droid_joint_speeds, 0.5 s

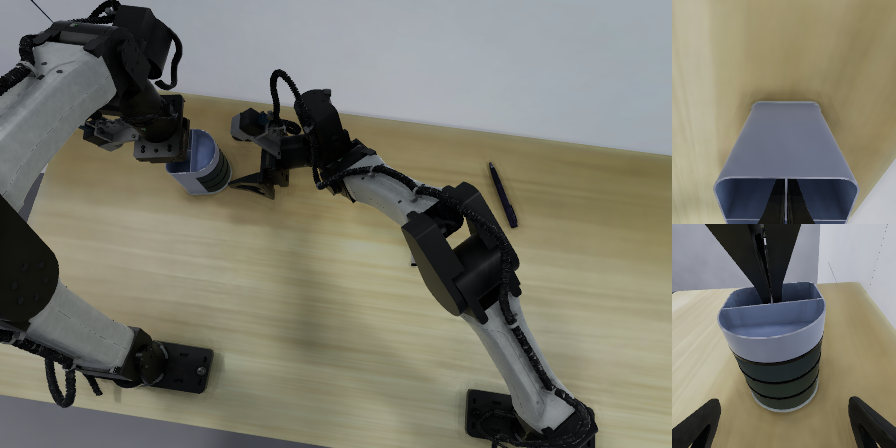R joints 44 154 111 20 -53 -13, 361 232 52, -17 96 -24, 98 15 -10, 94. L joints 1 107 84 -67 0 -100, 344 313 97, -1 0 -100, 98 18 -1, 2. Camera 100 15 701, 25 4 -97, 14 -99 0

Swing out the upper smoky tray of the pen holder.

[0.06, 0.15, 0.26, -0.05, 0.03, 0.01, 0.00, 0.00, 0.00, 0.00, 0.00, 0.00, 0.00, 1.00]
